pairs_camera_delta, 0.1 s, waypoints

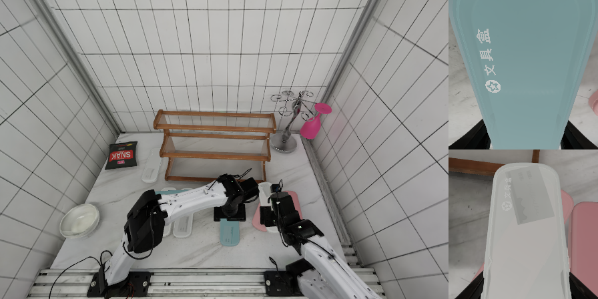R 192 247 740, -4 5 100, 100 -5 5, 72. L 21 277 736, 0 65 76, 100 0 0, 72. Camera 791, 0 -65 -76

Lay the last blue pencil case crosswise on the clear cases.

R: position x=+0 y=+0 z=+0 rotation rx=+0.2 ry=+0.4 rz=+0.1 grip=-41 | L: position x=-49 y=-16 z=-25 rotation rx=-0.4 ry=+11.0 rz=+14.0 grip=-40
